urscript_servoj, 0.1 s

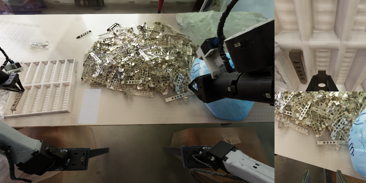R joints 32 63 75 -73 8 14, 219 -200 259, 48 14 -86, 27 -96 0, 40. L joints 39 129 108 -75 -4 33, 310 580 59, -12 -1 -99, 10 -99 0, 18. Camera 54 -7 568, 42 -1 -91, -2 -100 0
servoj([0.5605, 1.0964, 1.3042, -1.2680, 0.1379, 0.2480]) # right
rq_move(145) # right
servoj([0.6855, 2.2461, 1.8808, -1.3070, -0.0725, 0.5832]) # left
rq_move(207) # left

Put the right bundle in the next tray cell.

servoj([0.5332, 1.0930, 1.3200, -1.3005, 0.1250, 0.2286]) # right
rq_move(144) # right
servoj([0.6855, 2.2461, 1.8822, -1.3089, -0.0725, 0.5835]) # left
rq_move(247) # left
